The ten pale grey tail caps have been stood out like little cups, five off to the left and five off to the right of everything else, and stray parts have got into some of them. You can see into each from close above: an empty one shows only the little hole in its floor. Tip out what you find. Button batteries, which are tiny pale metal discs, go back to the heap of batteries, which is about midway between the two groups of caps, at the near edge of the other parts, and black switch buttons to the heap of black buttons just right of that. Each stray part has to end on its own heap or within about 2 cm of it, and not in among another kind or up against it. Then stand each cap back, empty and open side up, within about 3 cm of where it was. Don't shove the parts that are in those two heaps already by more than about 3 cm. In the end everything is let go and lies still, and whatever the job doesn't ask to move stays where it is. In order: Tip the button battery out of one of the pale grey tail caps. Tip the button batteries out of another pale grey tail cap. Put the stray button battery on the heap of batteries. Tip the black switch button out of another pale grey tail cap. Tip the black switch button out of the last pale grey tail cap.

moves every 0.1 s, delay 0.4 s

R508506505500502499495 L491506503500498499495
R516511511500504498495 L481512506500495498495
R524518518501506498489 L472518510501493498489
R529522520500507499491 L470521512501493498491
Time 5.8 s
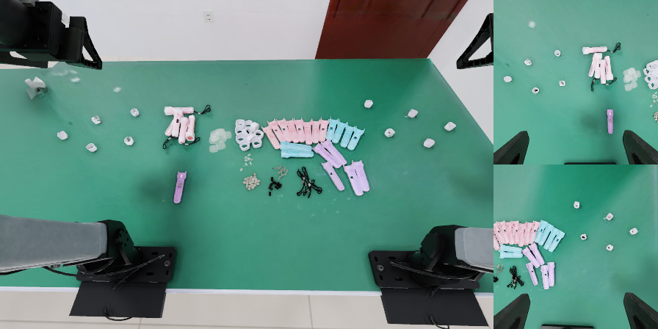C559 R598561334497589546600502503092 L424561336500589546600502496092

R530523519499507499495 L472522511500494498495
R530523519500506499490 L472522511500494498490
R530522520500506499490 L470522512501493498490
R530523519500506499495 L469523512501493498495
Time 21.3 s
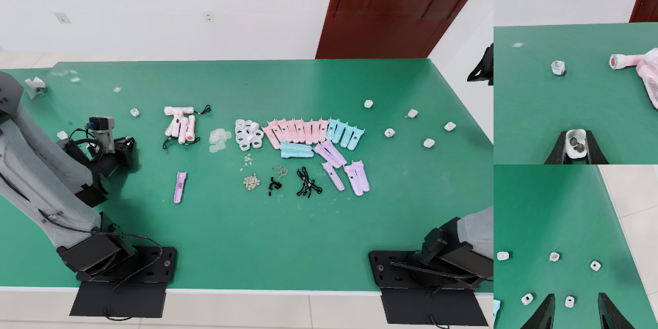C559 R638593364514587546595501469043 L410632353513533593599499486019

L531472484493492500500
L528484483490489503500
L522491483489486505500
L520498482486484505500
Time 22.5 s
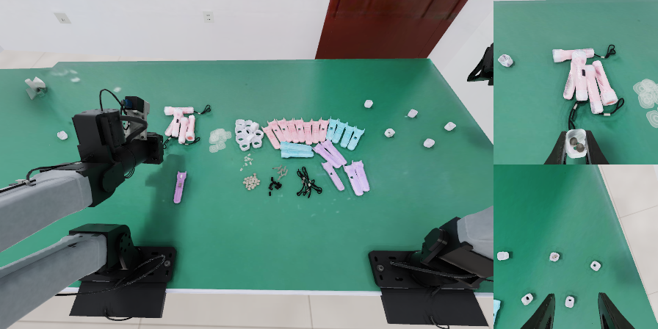C559 R638593364514587546595501469043 L441617342508560579600498491019

L518492492490482500500
L516492495492484499500
L519491497493484498500
L524492493491484498500
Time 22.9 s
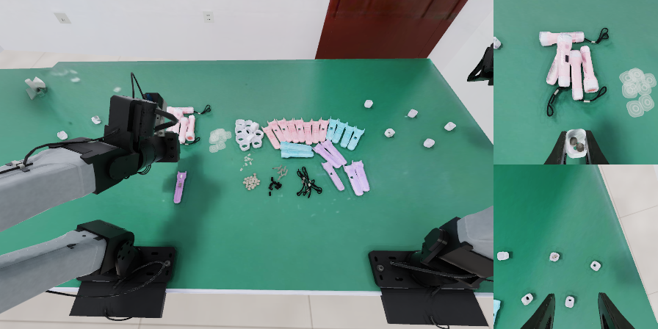C559 R638593364514587546595501469043 L450617337500573568600501499019

L522494495492486498500
L524494495493486496500
L527495492490486496500
L525496493491488497500
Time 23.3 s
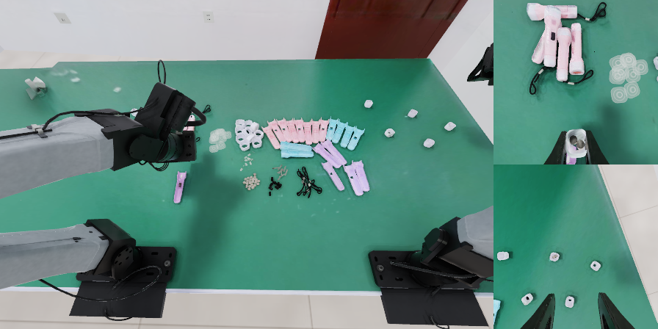C559 R638593364514587546595501469043 L459618332494584553600503507019

L530497492490488495500
L533499489487488494500
L530499490489490494500
L531501489488490494500
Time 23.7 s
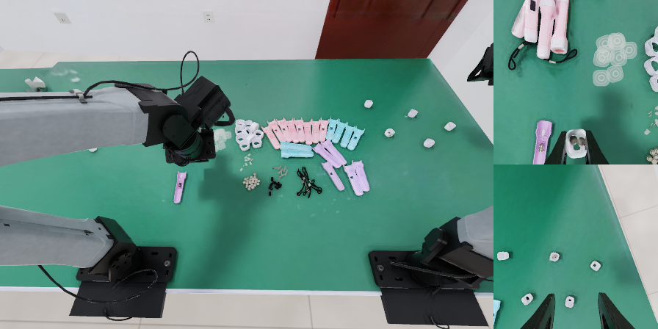C559 R638593364514587546595501469043 L469617329490591540599503516019

L534501486486490494500
L530502488487491495500
L532503486486491494500
L534504484485491493500
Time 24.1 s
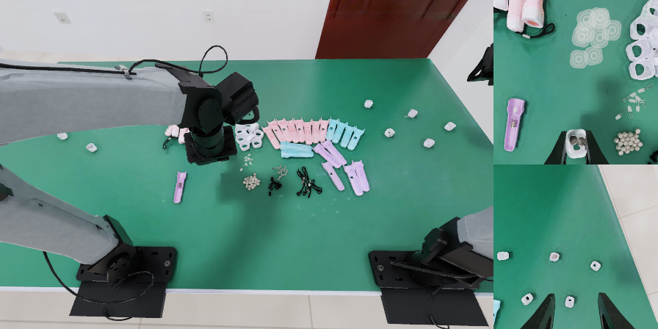C559 R638593364514587546595501469043 L479618325491596526597502524019

L531504486487492494500
L531506484484491494500
L532507484483491493500
L526506487486492494500
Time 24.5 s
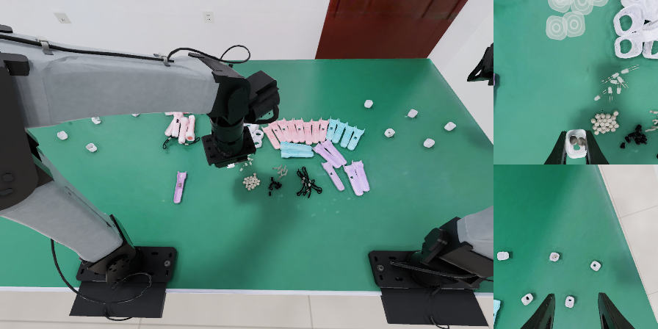C559 R638593364514587546595501469043 L491619321496599510595501531019

L517506488484491493500
L511505491482490492500
L507506494479489491500
L502507498478488490500
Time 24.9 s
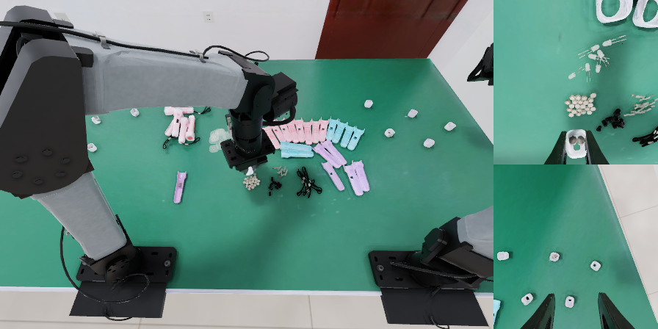C559 R638593364514587546595501469043 L501622317503600494592500538019

L501505499479489489500
L501504498481490489500
L501503497483492490500
L500504496485493491500
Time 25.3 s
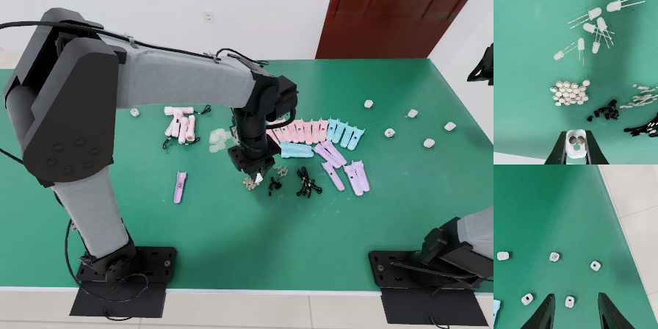C559 R638593364514587546595501469043 L504625314512596476588500547019

L498505496487495492500
L497505495488495492500
L494505494489496494500
L494505494489496495500
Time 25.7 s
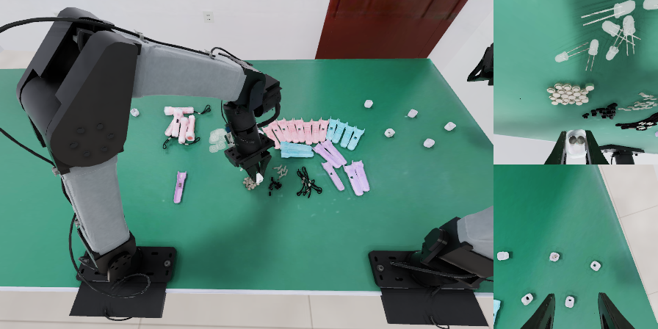C559 R638593364514587546595501469043 L505625314525589462583500556019

L494503495490497495500
L493503495490497495500
L493501495490497495500
L493499495490497495500
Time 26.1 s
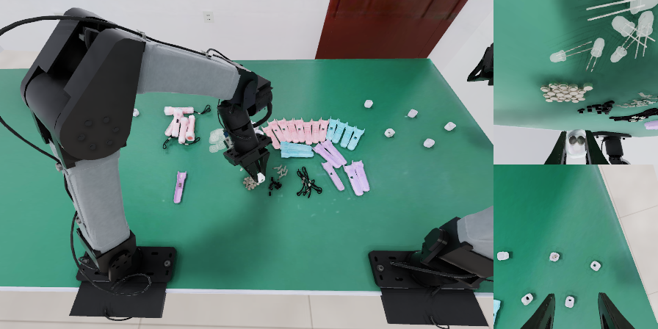C559 R638593364514587546595501469043 L506625314535583456580499560019

L493498495491496495500
L493497495491496495500
L493497494490496495500
L493496495490496495500
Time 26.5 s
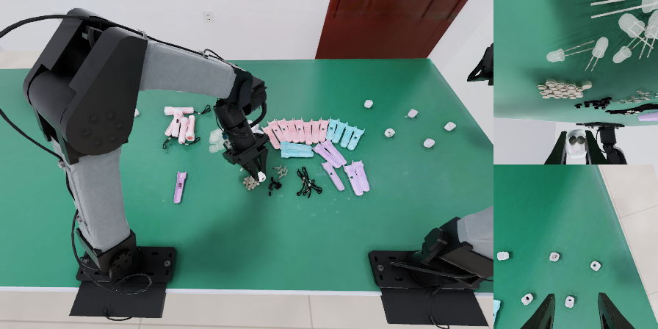C559 R638593364514587546595501469043 L507624315541578452577498563019

L493496494490497495500
L493496495490497495500
L494496495491496495500
L494496496491496494500
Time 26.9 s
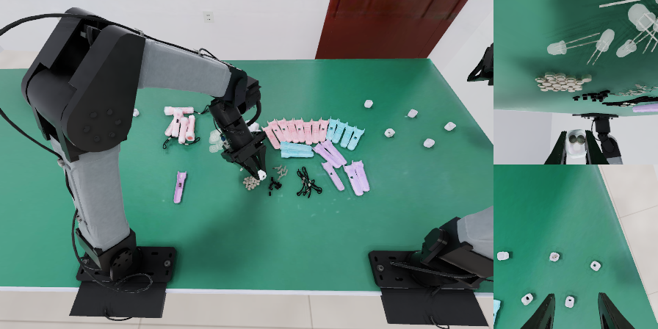C559 R638593364514587546595501469043 L507622315548572449575497567019

L494498495493497496500
L494500495494498497500
L493502495495499499500
L492503495496499500500
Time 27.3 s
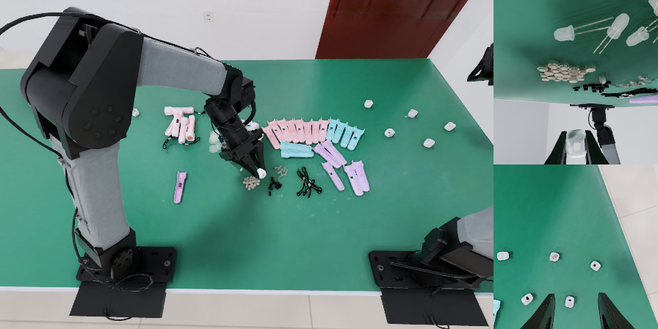C559 R638593364514587546595501469043 L507620315553566446572498569019

L492504496497499501500
L492504496497499501500
L492504496497499501500
L492504496497499501500
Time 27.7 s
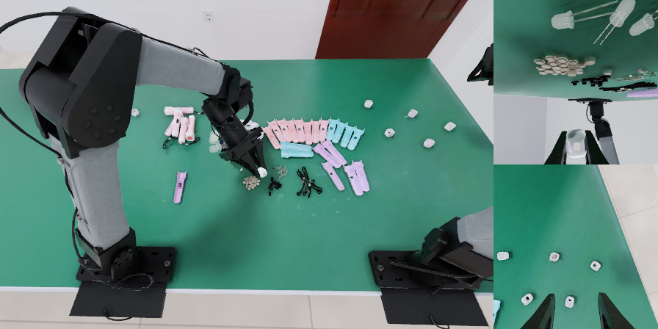C559 R638593364514587546595501469043 L507619314555563445572497570019

L492504496497499501500
L492504497497499501500
L492504497497499500500
L494503498
L495502497
L496502497
L495502498
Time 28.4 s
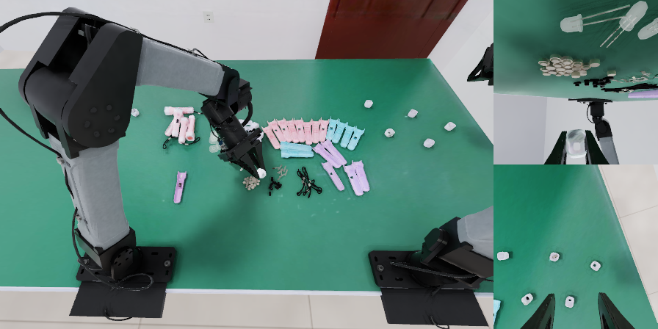C559 R638593364514587546595501469043 L506619314555563445571499570019

L495502498
L495502498
L496502498
L496502498
L496502498
L496502498
L497502498
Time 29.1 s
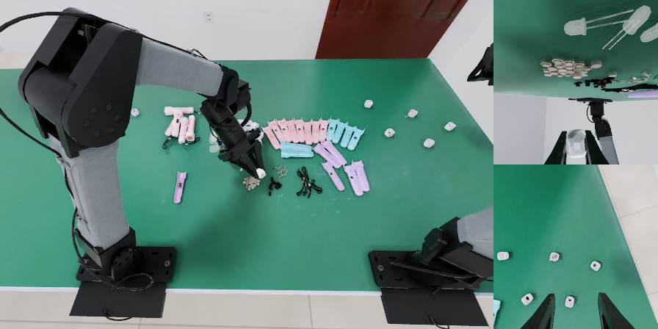C559 R638593364514587546595501469043 L506619314556562445571499570019

L497501498
L497501498
L497501498
L492501500502501504500
L487500501505502507500
L479498505511504511500
L472496509517505514500
L467492513522507515500
L464490515524508516500
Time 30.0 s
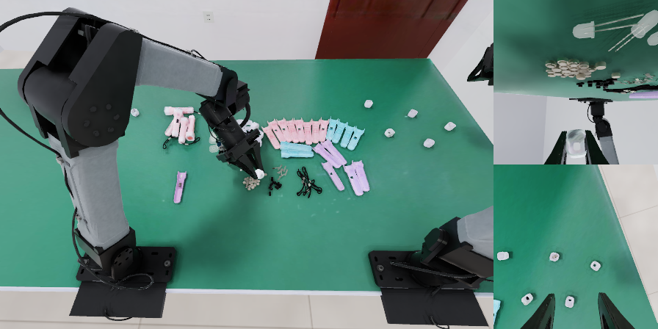C559 R638593364514587546595501469043 L505620313554563444571501570019

L461493516524509518500
L459495517525509518500
L457495518525510518500
L454495517525511517500
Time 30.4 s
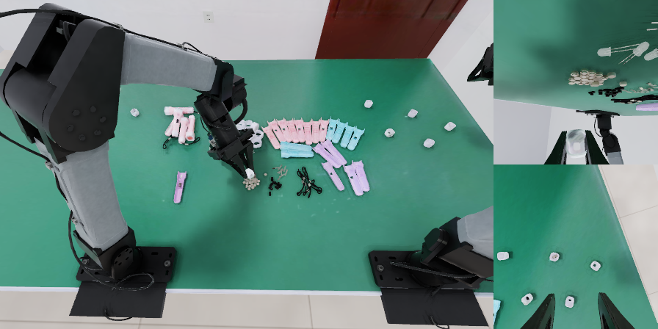C559 R638593364514587546595501469043 L497619315542576451575501566019

L452496517525512517500
L451496517525513517500
L450495519526514516500
L450495521526514516500
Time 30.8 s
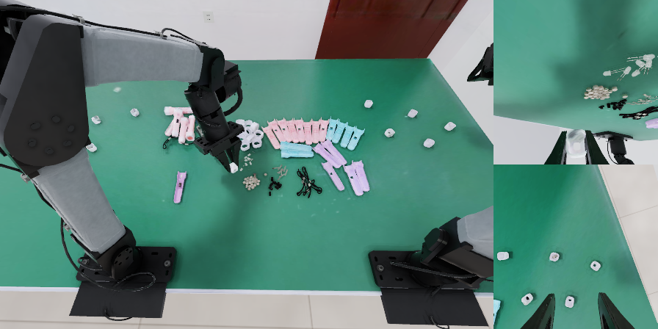C559 R638593364514587546595501469043 L487618318525590466580500560019

L449494521526514515500
L449494520526515515500
L448494520526515514500
L448493519525516514500
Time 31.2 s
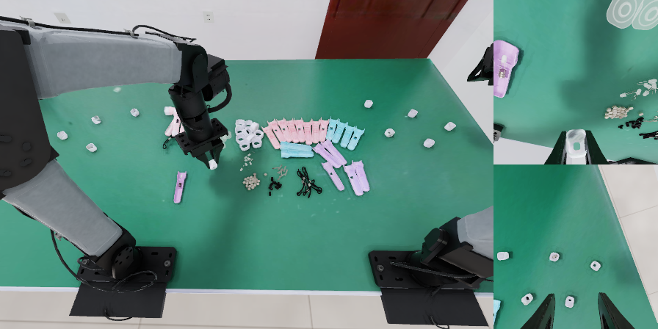C559 R638593364514587546595501469043 L474618321510598483587499550019

L448492518525516514500
L449492517524516514500
L450492516524516513500
L450492515523516513500
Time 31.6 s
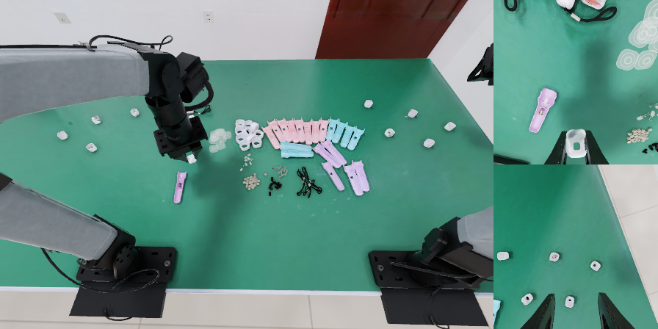C559 R638593364514587546595501469043 L460618326501600508592496538019

L451493513523516513500
L453493512522516512500
L455494510521517511500
L459494510520518509500
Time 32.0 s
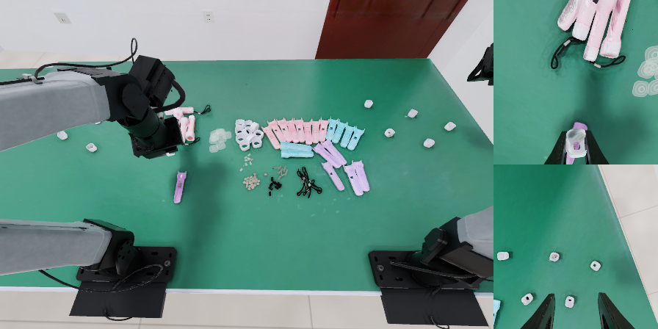C559 R638593364514587546595501469043 L446617332497594534596494526019

L464496509520520508500
L469496510520521506500
L473498510521522505500
L476499511522522503500
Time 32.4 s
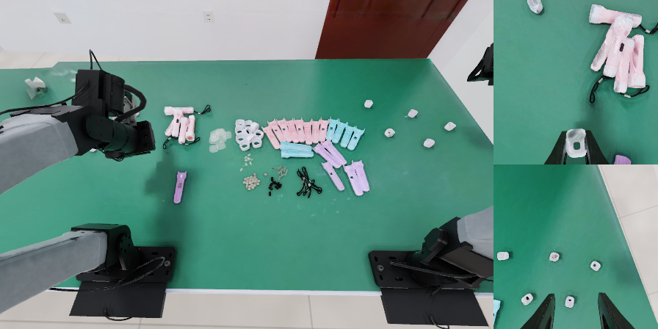C559 R638593364514587546595501469043 L428616337493582557599497516019

L481507513521522501500
L486512514521522499500
L500520515518518498500
L511524513513513497500
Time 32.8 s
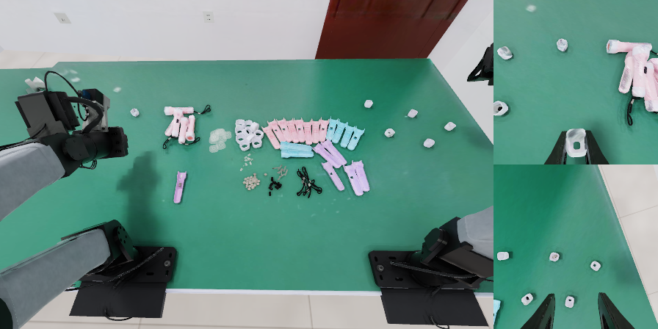C559 R638593364514587546595501469043 L413615341497565576600500504019

L516525509508509496500
L511522507506504496500
L508517506504502496500
L508515505503501495500
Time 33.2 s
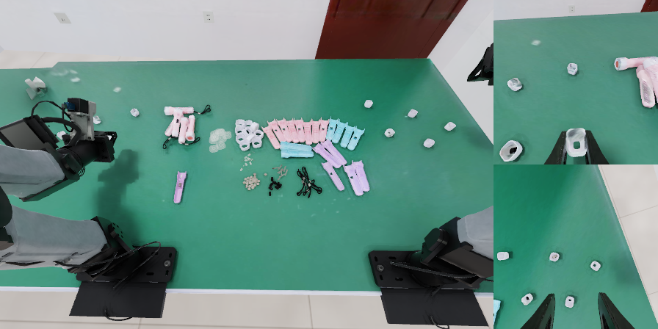C559 R638593364514587546595501469043 L407621348508545589599503489019

L507511505503501496500
L507510504502501496500
L507509504502501496500
L506508505502500496500
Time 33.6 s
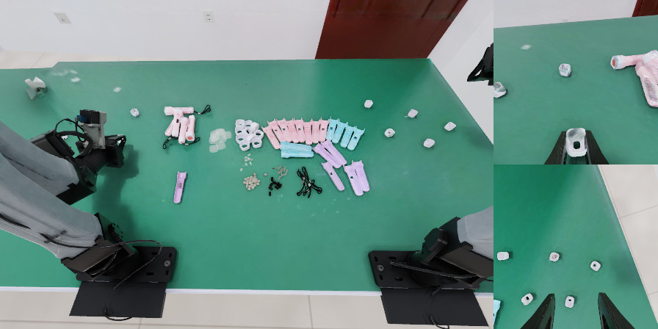C559 R638593364514587546595501469043 L408627351511538592599504487019

L506509505502500496500
L505507504502500497500
L503504503
L503500502
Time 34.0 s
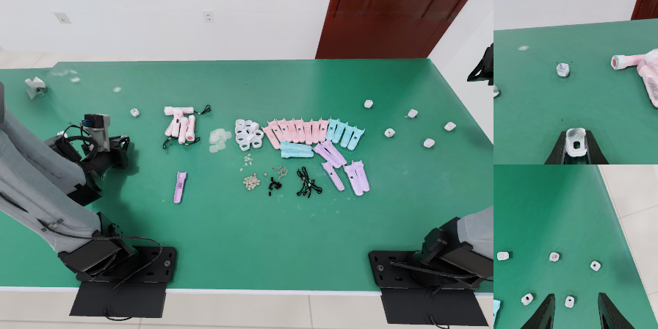C559 R638593364514587546595501469043 L409630352512534593599503486019

L502498503
L502498503
L502498503
L502498503
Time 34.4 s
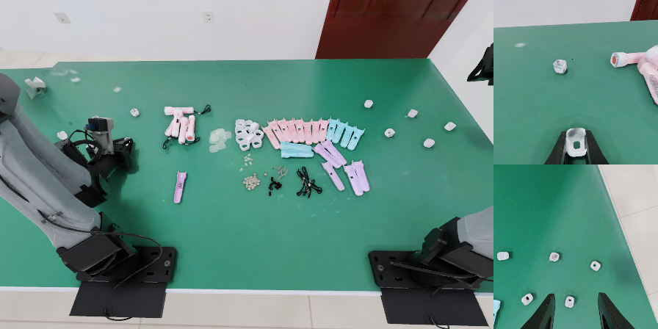C559 R638593364514587546595501469043 L409632353513533593599501486019

L502498503
L502498503
L502498502
L501498502
L501498502
L501498502
L501498502
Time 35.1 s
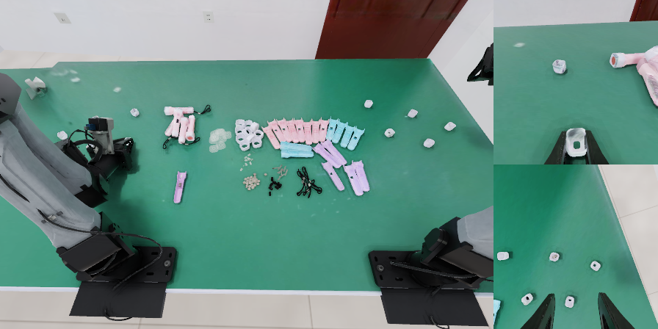C559 R638593364514587546595501469043 L410632353513533594599500486019

L501498502
L501498502
L501498502
L500498502
L499498502
L498499501
L498499501
L498499501
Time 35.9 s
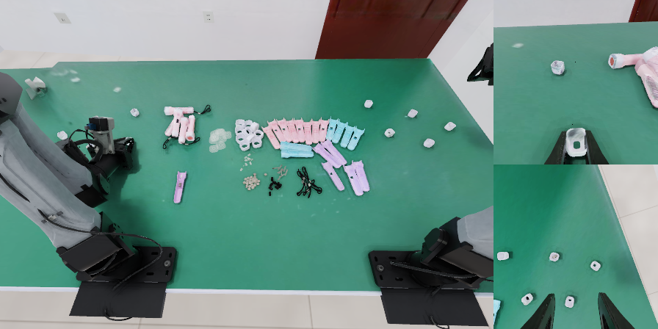C559 R638593364514587546595501469043 L410632353514533593599500486019

L498499501
L498499501
L498499501
L498499501
